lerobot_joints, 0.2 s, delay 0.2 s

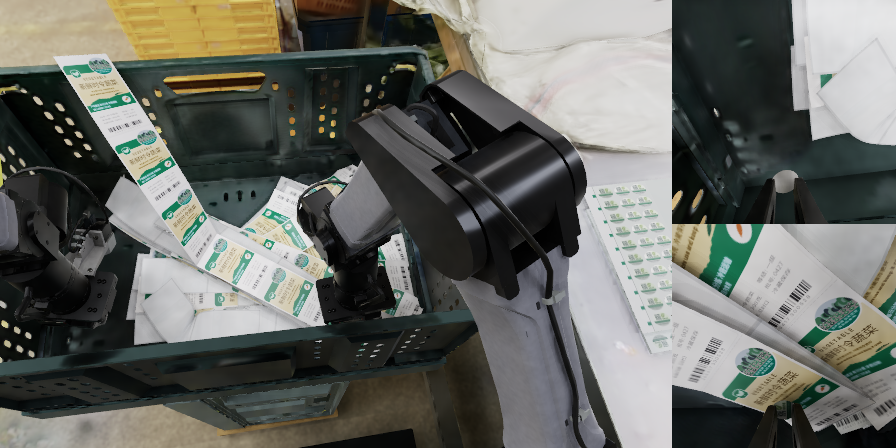R joints 25 137 58 -23 0 20, 240 -116 -133, -19 -8 -98, 7 -100 7, 12. L joints 4 128 54 -20 1 16, 288 256 -99, -7 -1 -100, -21 -98 2, 15. Camera 73 -9 588, 41 -13 -90, -15 -99 7
{"right_j1.pos": 24.5, "right_j2.pos": 136.5, "right_j3.pos": 57.9, "right_j4.pos": -22.9, "right_j5.pos": 0.2, "right_j6.pos": 20.3, "right_grip.pos": 14, "left_j1.pos": 4.2, "left_j2.pos": 127.7, "left_j3.pos": 54.4, "left_j4.pos": -20.3, "left_j5.pos": 0.7, "left_j6.pos": 16.4, "left_grip.pos": 16}

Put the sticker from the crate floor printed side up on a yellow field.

{"right_j1.pos": 24.4, "right_j2.pos": 137.4, "right_j3.pos": 59.7, "right_j4.pos": -22.8, "right_j5.pos": -0.4, "right_j6.pos": 20.1, "right_grip.pos": 0, "left_j1.pos": 3.1, "left_j2.pos": 123.8, "left_j3.pos": 55.7, "left_j4.pos": -23.5, "left_j5.pos": 0.8, "left_j6.pos": 14.4, "left_grip.pos": 0}
